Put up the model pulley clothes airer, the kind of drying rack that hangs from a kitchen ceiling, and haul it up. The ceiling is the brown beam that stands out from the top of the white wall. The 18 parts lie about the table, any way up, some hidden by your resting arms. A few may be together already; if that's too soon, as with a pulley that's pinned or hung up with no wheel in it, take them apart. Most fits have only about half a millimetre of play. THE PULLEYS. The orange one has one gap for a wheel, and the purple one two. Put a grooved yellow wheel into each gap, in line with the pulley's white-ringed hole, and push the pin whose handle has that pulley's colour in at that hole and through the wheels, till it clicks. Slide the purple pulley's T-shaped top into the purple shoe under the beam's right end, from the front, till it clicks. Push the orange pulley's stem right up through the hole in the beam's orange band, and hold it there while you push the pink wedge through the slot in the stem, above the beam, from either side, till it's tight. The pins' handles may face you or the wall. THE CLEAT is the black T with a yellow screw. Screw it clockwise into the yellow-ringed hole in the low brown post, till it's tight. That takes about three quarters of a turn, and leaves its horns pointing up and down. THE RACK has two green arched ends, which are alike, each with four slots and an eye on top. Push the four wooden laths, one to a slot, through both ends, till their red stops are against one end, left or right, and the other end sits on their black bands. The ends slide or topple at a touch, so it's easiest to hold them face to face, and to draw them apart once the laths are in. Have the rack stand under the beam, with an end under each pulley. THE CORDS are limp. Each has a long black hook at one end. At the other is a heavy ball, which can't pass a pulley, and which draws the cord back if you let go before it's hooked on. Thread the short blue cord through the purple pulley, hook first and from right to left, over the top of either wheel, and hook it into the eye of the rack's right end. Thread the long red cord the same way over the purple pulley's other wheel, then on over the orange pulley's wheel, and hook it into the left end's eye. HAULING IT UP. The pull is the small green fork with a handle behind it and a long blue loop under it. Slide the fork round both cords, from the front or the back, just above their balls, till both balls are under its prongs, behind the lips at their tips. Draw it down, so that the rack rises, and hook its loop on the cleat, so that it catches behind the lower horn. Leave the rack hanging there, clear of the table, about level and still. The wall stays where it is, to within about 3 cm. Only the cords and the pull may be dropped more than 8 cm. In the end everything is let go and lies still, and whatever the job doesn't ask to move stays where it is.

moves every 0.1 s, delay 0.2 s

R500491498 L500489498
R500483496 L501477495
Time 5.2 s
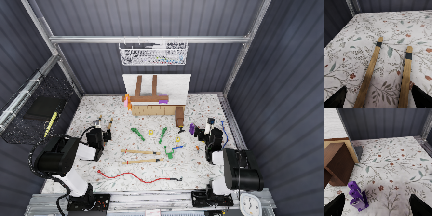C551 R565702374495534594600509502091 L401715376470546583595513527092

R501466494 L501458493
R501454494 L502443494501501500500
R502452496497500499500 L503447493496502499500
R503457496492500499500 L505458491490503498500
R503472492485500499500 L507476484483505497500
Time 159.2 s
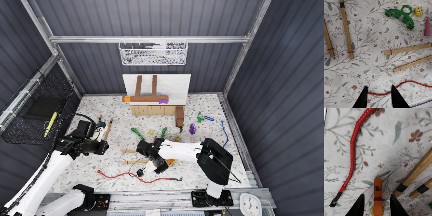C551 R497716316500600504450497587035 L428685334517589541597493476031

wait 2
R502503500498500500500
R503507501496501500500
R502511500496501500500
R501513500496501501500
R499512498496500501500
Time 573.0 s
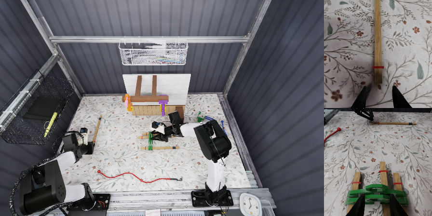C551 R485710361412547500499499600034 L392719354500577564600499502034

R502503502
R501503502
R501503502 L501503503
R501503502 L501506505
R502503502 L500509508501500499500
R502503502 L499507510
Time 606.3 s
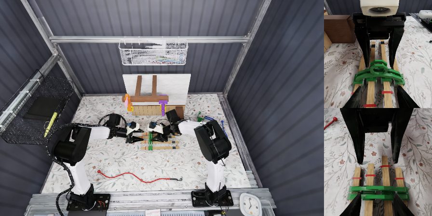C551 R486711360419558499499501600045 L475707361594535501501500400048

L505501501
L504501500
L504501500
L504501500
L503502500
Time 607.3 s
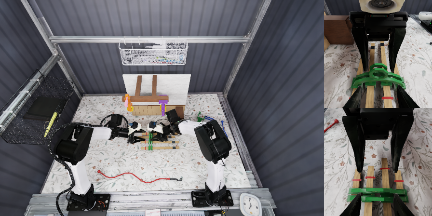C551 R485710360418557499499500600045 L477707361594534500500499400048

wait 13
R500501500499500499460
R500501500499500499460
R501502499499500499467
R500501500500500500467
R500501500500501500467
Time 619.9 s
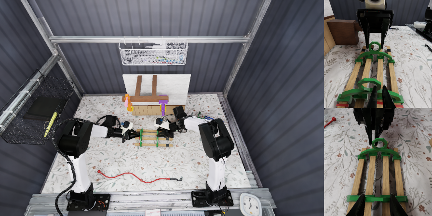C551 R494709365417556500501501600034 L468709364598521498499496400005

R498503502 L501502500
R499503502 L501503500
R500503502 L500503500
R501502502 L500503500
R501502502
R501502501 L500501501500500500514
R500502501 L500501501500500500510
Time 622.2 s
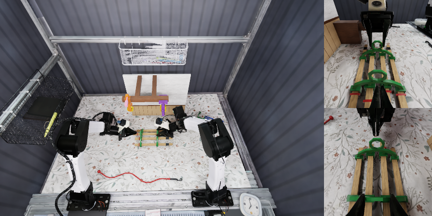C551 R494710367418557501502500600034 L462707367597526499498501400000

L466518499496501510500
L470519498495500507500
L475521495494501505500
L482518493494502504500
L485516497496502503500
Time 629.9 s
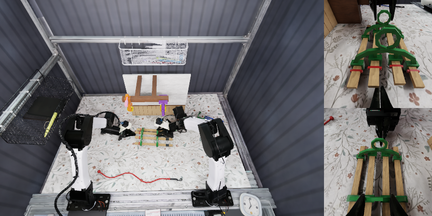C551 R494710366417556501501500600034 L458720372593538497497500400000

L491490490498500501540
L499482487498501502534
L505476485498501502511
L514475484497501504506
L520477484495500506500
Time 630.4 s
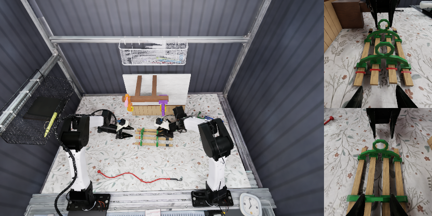C551 R494710366417556501501500600034 L456714372593536499498502400047

L520492487494500506500
L514506493495499506500
L506519498495497506500
L501523499495497506500
L500521501496498507500
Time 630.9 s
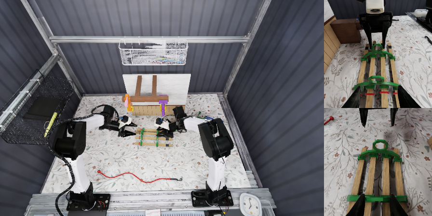C551 R494710366417556501501500600034 L464702367593535497495503400050

L500520501498498507500
L500520501498498507500
L500519500498499506500
L499519499498499506500
L498519499498499506500
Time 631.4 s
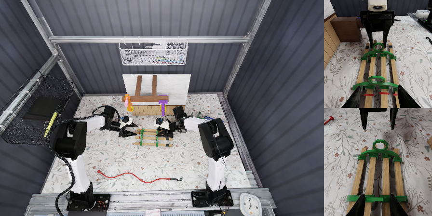C551 R494710366417556501501500600034 L464702368593536497497501400050

L498519499498499506500
L498519499497499506500
L498518498497499506500
L499516498497499505500
L499513498497499503500
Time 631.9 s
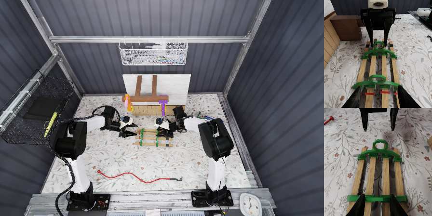C551 R494710366417556501501500600034 L464703368593538498497502400050

L499509499
L499505500
hold
hold
hold
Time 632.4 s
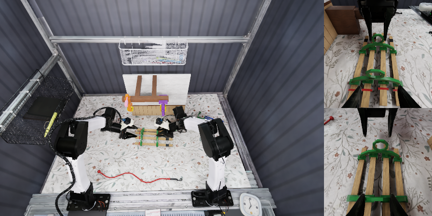C551 R494710366417556501501500600034 L464707367591541498498499400050

L504500502
L508501504500501500500
L511503504
L512503503
L510500505
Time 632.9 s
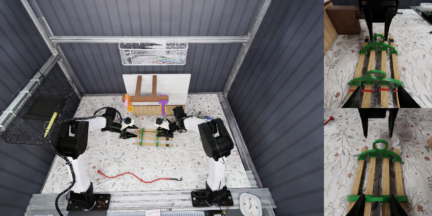C551 R494710366417556501501500600034 L465708368591541497498498400050

L509498505
L509500504
L507501503
L507502502
L506502502
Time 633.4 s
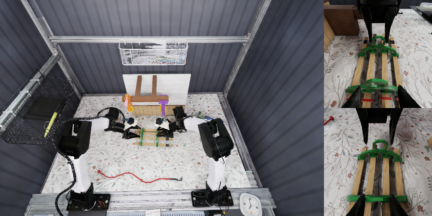C551 R494710366417556501501500600034 L469709368591541497497499400050

L504502501
L503501501
hold
hold
hold
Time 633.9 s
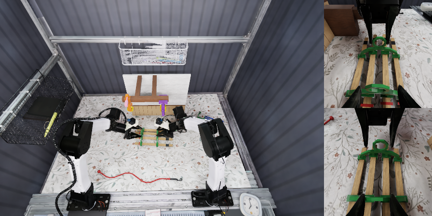C551 R494710366417556501501500600034 L470710368591541497497499400050

hold
hold
hold
hold
hold
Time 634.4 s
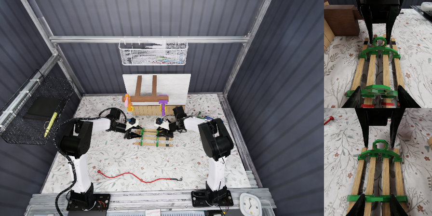C551 R494710366417556501502500600034 L471710369591541497497499400050

hold
L501500500500502499500
L502500500500503499500
hold
L502495500501503499500
L501493500502502499460
L501493500502502499460
L501495500501501499468
L501495501501501499468
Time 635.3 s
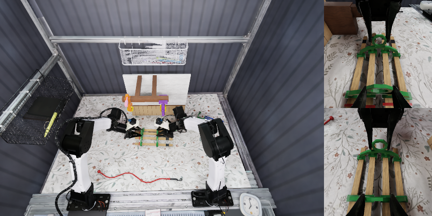C551 R494710366417556501502500600034 L471711368591542495495498400033

L501495501501501499468
L501495501
L501497500
L501498499
L501498499
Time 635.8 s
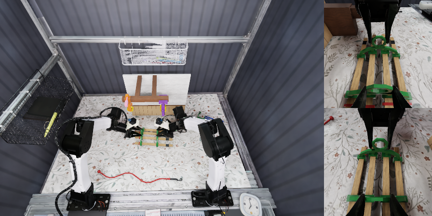C551 R494710366417556501502500600034 L471710369591542495495499400033

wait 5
R499498499500503500490
R499497499500506499490 L500499500499500499490
R499497499500506499490 L499499501
R498497501500504500490 L498500501
R499497504 L496500503
R500497505 L495500504
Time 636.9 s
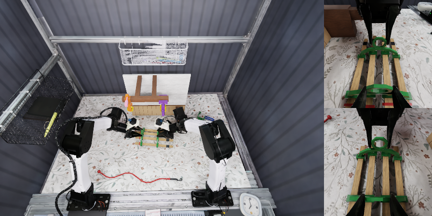C551 R495710365418558504505500600034 L471710368591541494494498400033

R501497506 L493500504500499500490
R502497506500500501490 L491500504500498500490
R502497506 L489500505
R502497507 L486500505
R503496508 L484500506500497500490
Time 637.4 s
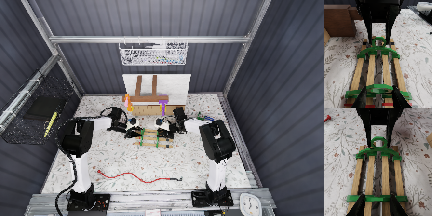C551 R495710365418558504505500600034 L471710368591541493493498400033

R504496510500499501490 L483500507500496501490
R505497510 L484500507500496501490
R504497511 L487500505
R505497511500499502490 L485501505501497501490
R506497512501498503490 L483501506501496501490
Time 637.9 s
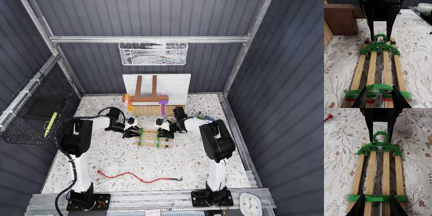C551 R495710365419559503504500600034 L469710368591540494495497400033

R506497513501498503490 L481501507501496501490
R506497513 L481501507500496501490
R504497511 L483501506500496501490
R502497511500498503490 L486500504500497501490
R502496511500498503490 L488500503
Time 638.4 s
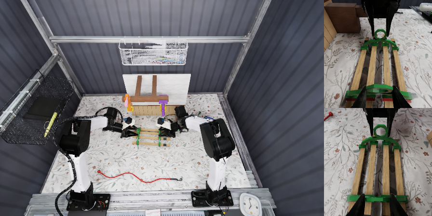C551 R498710367419559501502500600034 L464710370591540497498497400033

R502496512500498503490 L487500503
R502497511500498503490 L487500503500497501490
R502497511500499503490 L487500504
R501497510500499504490 L490501503
R500497510500500504490 L492501502
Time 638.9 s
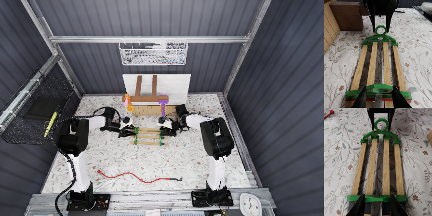C551 R499710368420560499499500600034 L461710371591541499500498400033

R499498510500500504490 L492502502
R499498510500500504490 L493502502
R499498510500500504490 L493502502
R499498510500500503490 L493503502
R499498508 L494502502
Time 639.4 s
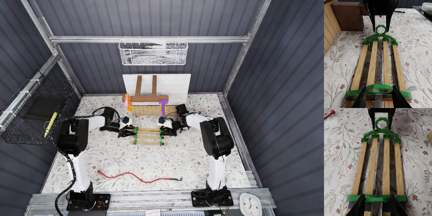C551 R499710368419559499499500600034 L461710371591540499500498400033

R498498504 L497502500
R498498501 L500502499
R498499500 L501502499
R498499500 L501502499
R498499500 L501502500
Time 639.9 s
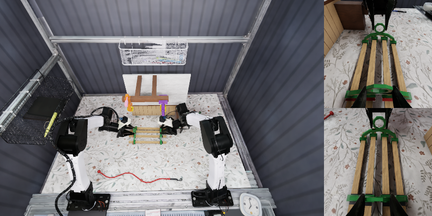C551 R500710370419558499499500600034 L459710371591541501502498400033

R498498500 L501502500
R498499500
R498499500
R498499500
R499499500
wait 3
L499502500
R501499500 L499503500
R502499500 L500503500
R502499500 L500504500
R502499500 L500503500
R502499500 L500503500
R502499500 L500502500
hold
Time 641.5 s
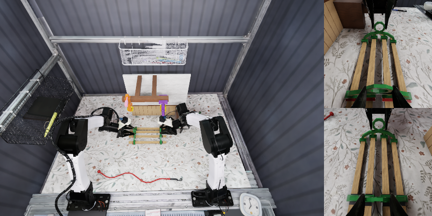C551 R500710370418558499499500600034 L459711371591541500502497400033

R501499499500500500515 L500502500500500500515
R501499499500500500515 L500502499500500500515
R501499500500500500513 L500501499500500500513
hold
L500501498
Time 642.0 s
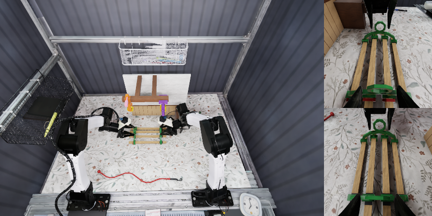C551 R500710370418558499499501600047 L459711372591541501502498400047

L500501498
R499498500
R500497500 L499500499
R502494500 L495498500
R504491500 L492496499
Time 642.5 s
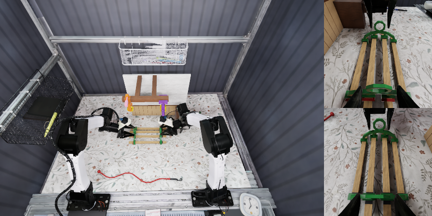C551 R500710370418558498499501600047 L459711371591541501502498400047

R505488501 L490495499
R506485501 L489494500
R505483501 L489492501
R505482500 L490491502
R505480500503499502500 L490491501
R503480500503499502500 L492492501
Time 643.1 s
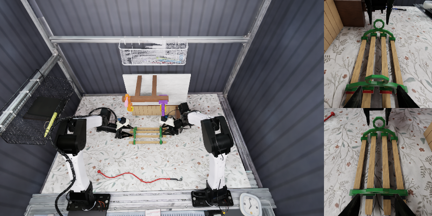C551 R502710370419558498500503600047 L456711371591542501502497400047

R501481500504499502500 L495494500
R499481500504499502500 L498495500
R499482500504499502500 L499496501
R499482500504500502500 L499496501
R499482501504500502500 L499496502
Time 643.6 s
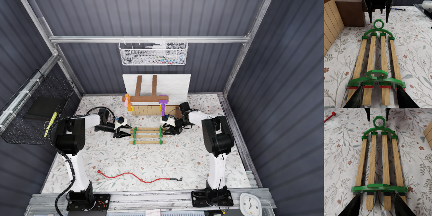C551 R504709370419559497499504600047 L454710370591542501502498400047

R499485501504500502500 L499496502
R499492500 L499497501
hold
R500502499
R500502500
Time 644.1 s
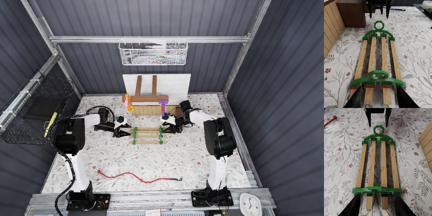C551 R503704370418558500499500600047 L453709371591542501501498400047

R500502500
R500502500
R500502500
R500502500
R500502500
R500502499
R500502499
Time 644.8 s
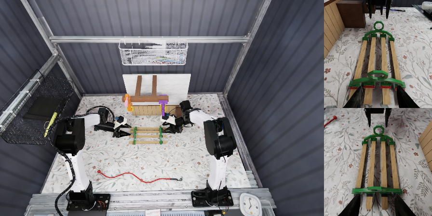C551 R503704371418557500499499600047 L453709371591541500501498400047

R500502499
R500502499
R500502499
R500502498
R500502499
R500502499
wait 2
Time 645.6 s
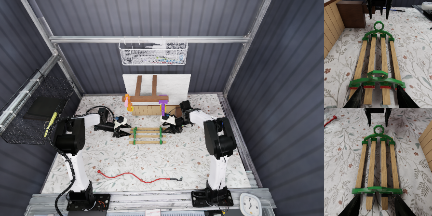C551 R503704370418557500499499600047 L453709371591541500501498400047

R508489500 L494498500
R515477500 L487495499
R533469491494506496481 L475488497498497502500
R547460483491511492481 L467482495496495503500
R556465467487517488490 L468479488493489506500
R559480455482521483500 L473476483492484510500
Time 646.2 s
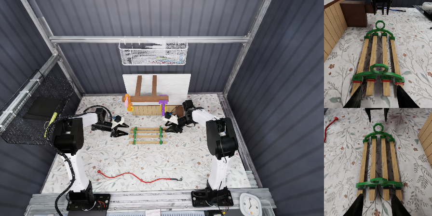C551 R511699369419558501505505600029 L447707371591541503505496400047

R559500444475525480500 L480474479491479513500
R559511442471527479500 L482476483491476515500
R562513447471528478500 L482482489490474515500
R565512450471529477500 L480488493488473515500
R565512456472528476500 L483495499491480512500
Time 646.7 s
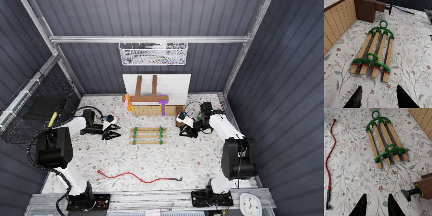C551 R532691352431572510537523590029 L440698363584551518528487405047

R563513458471528477500 L487499503495486509500
R561514462470527477500 L491503505498492506500
R559515465469528477500 L492503503499494505500
R559513472470527477500 L493501503501496505500
R559511480471527477500 L494500503502497505500
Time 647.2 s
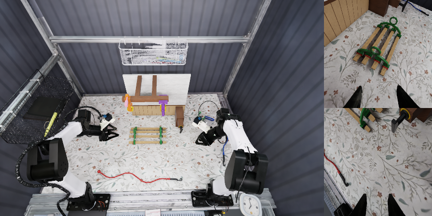C551 R554694340453588507573534560029 L437696362578558524542480412047

R561512490472528477500 L495499502502498504500
R562514495472528477500 L497497502502499503500
R561514500472528477500 L498498501
R561514504472528477500
R560518503472528476500
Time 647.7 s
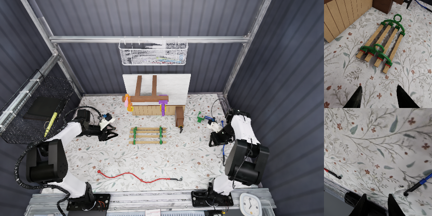C551 R573699339471596494593529522029 L435697362575561527545482413047

R560523500472528476500
R546530490477521480500
R534534484482515484500
R520530482488507489500
R513528484491503492500
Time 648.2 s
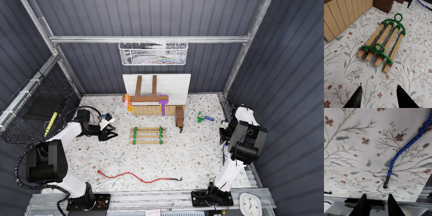C551 R591709344486596475598510483029 L435697362574561527546483413047

R510519488493500494500
R509511490494499495500
R509505492495498496500
R508504490494498496500
R507503489493498497500
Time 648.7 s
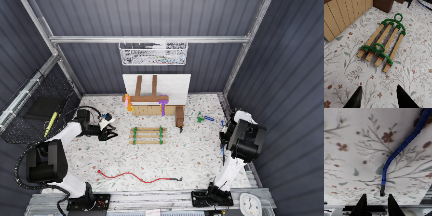C551 R593716342489595472597504477029 L435697362574561527546483413047

R507503488493498497500
R505502489494498498500
R503501491495499499500
R501500493496499500500
R499499495
